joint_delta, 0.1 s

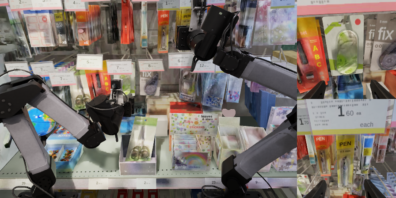R joints 72 53 74 1 69 -21, 209 -170 534, 99 3 12, 3 -100 0, 60. L joints -68 80 28 74 -61 21, 259 73 292, 98 -9 18, -8 -100 -4, 70. Camera -517 -37 609, 92 1 -39, 0 -100 -1

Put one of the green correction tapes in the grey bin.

R500500500500500500499 L502494502518518503501
